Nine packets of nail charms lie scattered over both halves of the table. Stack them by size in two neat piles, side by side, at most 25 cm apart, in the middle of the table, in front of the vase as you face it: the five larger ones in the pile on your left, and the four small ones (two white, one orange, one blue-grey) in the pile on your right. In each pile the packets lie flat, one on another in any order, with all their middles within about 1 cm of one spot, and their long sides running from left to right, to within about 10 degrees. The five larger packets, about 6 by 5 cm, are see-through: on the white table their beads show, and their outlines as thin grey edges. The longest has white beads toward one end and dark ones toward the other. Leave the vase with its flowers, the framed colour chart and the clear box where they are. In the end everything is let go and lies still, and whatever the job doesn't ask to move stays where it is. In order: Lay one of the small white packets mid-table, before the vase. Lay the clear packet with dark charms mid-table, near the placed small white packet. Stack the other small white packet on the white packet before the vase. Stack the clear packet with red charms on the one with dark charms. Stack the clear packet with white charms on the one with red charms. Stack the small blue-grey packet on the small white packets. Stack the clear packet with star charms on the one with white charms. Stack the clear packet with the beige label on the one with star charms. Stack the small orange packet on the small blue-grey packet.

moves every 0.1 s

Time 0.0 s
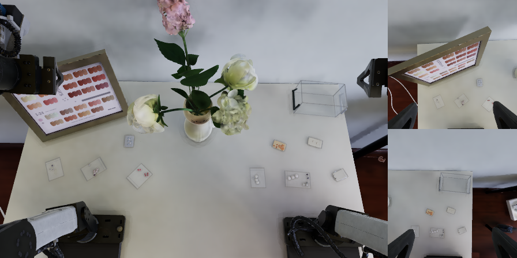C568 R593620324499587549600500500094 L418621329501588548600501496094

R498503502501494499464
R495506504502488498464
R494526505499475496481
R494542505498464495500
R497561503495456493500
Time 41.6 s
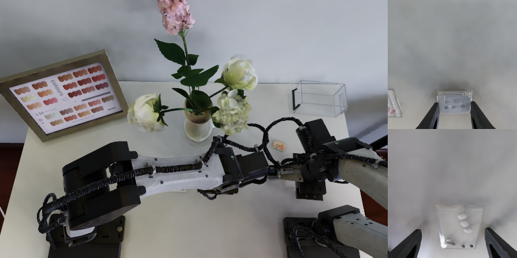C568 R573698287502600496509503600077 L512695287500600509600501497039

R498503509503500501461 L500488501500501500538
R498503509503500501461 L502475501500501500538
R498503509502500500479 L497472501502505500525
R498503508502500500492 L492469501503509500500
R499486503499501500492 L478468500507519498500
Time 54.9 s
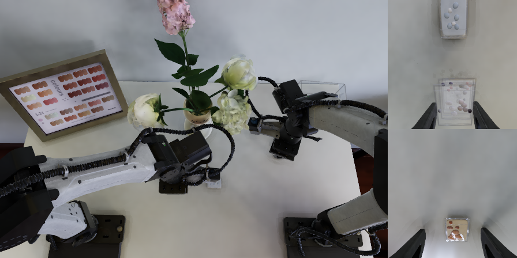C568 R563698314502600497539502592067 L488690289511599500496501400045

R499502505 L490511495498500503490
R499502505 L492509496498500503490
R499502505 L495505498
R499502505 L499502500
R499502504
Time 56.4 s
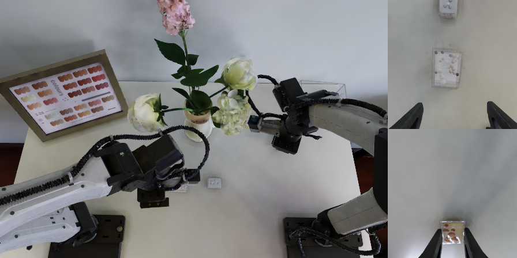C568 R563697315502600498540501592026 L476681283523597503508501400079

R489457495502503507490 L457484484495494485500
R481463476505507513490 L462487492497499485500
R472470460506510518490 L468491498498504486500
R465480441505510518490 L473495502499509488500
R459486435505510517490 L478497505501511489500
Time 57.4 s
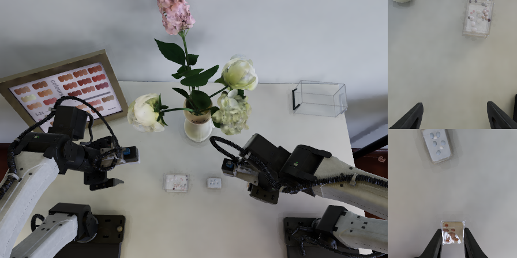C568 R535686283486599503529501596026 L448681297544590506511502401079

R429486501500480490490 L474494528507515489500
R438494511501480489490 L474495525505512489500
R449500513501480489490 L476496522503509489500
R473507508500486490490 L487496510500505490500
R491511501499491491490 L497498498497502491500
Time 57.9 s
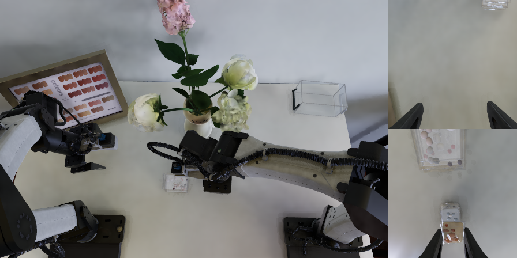C568 R511690288497600499509501600026 L436685306550586503503502400079

R503505496499494493490 L505494492497501492500
R503498496500496496490 L507492493497500493500
R501493496501497498490 L507491493497499493500
R501492496501497498490 L507491493496499493500
R501492496501497498490 L508491493496498493500
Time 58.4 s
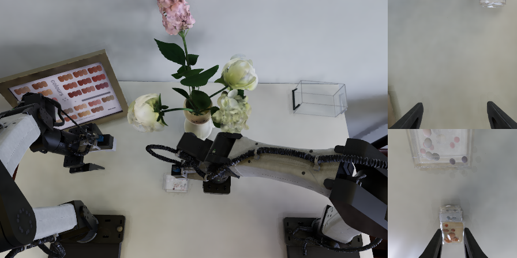C568 R512692287500600499507501600026 L435685306552586503501502400079

R501492497501498498490 L508491493496498493500
R500492498 L507492494496498494500
R499493500 L505493495497499496500
R498494501 L503495497
R499496500 L501496500
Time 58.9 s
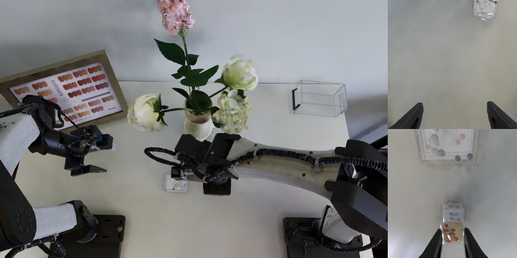C568 R513691287503600499505501600026 L437683304556583500503498400079

R499497500 L499498502
R499497500 L499499502
R498498500
R498498501
R498498501
R498498501
R498498501
R498498501
R498498501
R499499501
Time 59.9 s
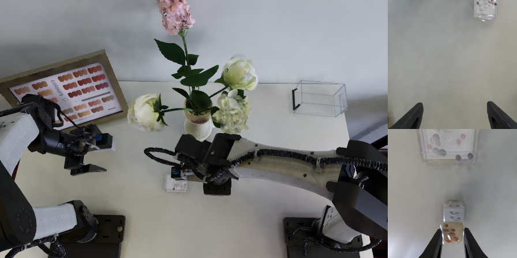C568 R512690286502600499505501600026 L437683304557582500503498400079

R499499500
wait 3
R500506500
R500512500
R500515500
R501518500
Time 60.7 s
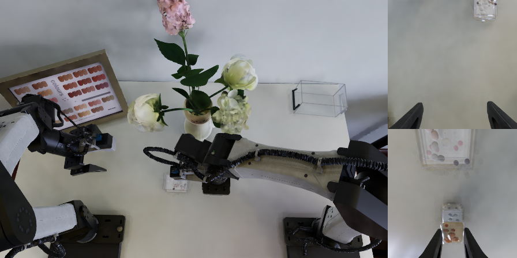C568 R511690287500600500505500600026 L437683304557582500503498400079

R503517499
R506517497
R507516497498500497490
R508516497498500497490
R508516496498500496490
R508516496498500496490
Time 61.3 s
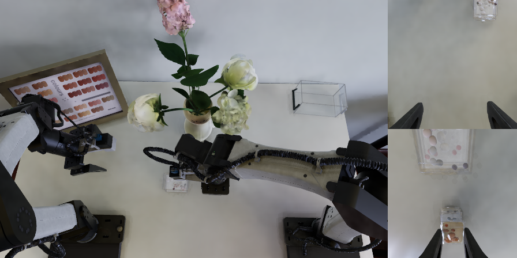C568 R511691287499600501505499600026 L437683304557582500503498400079

R506514497498500497490
R504512498498500497490
R503508499
R501504500
hold
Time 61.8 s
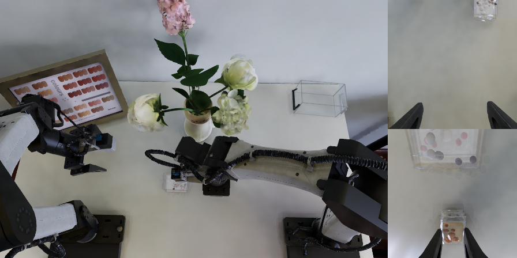C568 R512694287502600499505500600026 L437683304556583500503498400079

hold
hold
R500487500500500500540
R498473500500500500540
R501470498500502501540
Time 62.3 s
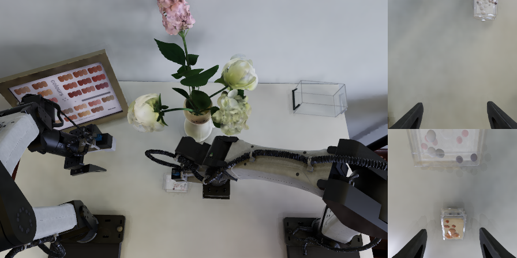C568 R512694286503600499505501600067 L437683304556583500503498400079

R502467497500505504515
R512467492501510511508
R521466488502515517500
R538470485501516520500
R544475489501515522500
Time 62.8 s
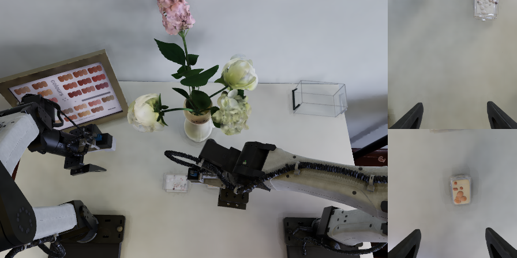C568 R523686282492600502516499599078 L437683304556583500503499400079

R547480505501510521500
R548484515501504519500
R539483535504497515500
R532482546506489512500
R531487552505483505500
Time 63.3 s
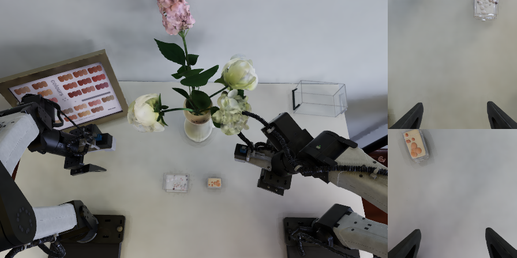C568 R545682294478597507529499596078 L437683304556583500503499400079

R532491556504480500500
R526492557502479497500
R523494553501480496500
R514497532499485498500
R509500513498491499500
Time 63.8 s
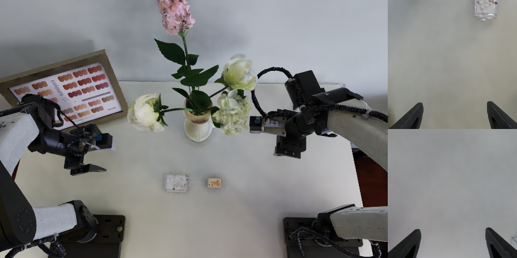C568 R556684314482598503515499599078 L437683304556583500503499400079

R504498500498495500500
R502495499499497501500
R502494499
R501494499
R501494498
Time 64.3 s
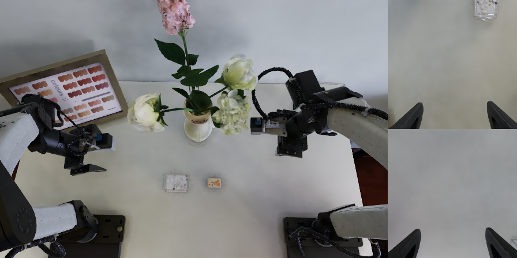C568 R557685314483598502512500599078 L437683304556583500503499400079

R500494498
R500494499
R499494500
R498494502
R497495502
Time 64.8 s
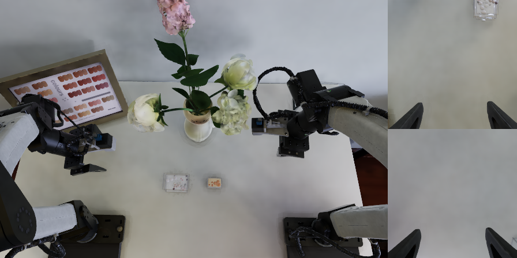C568 R558684313483599501511501599078 L437683304556583500503499400079

R497496501
R498498500
R499498500
R499498501
R499498501
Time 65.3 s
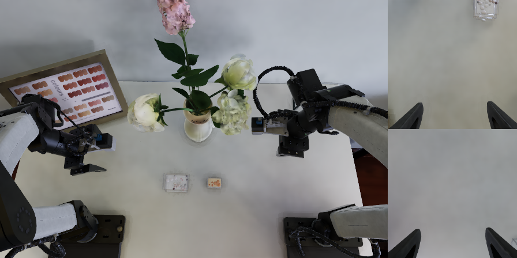C568 R557684313482598500511502599078 L437683304556583500503499400079

R500498501
hold
hold
hold
hold
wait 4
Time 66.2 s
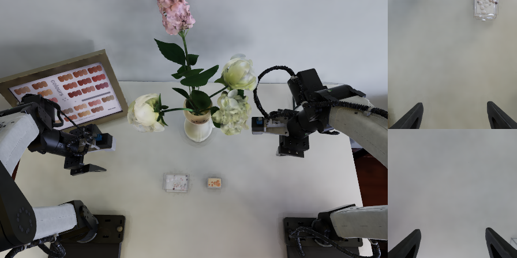C568 R557684313481598501511501599078 L437683304556583500503499400079

hold
hold
hold
hold
hold
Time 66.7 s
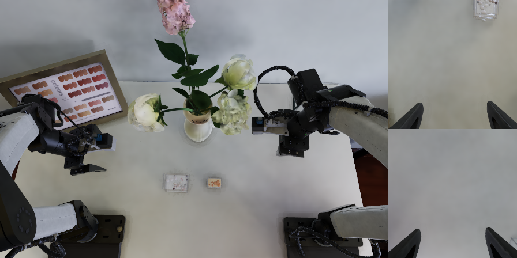C568 R557684313481598501511501599078 L437683304556583500503499400079

hold
hold
hold
hold
hold
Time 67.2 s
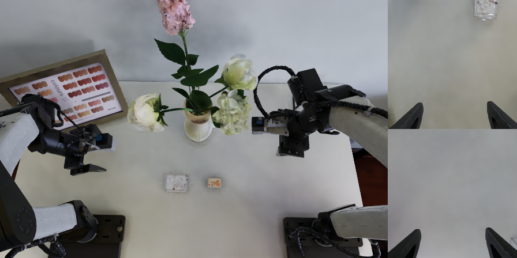C568 R557684313481598501511501599078 L437683304556583500503499400079

done
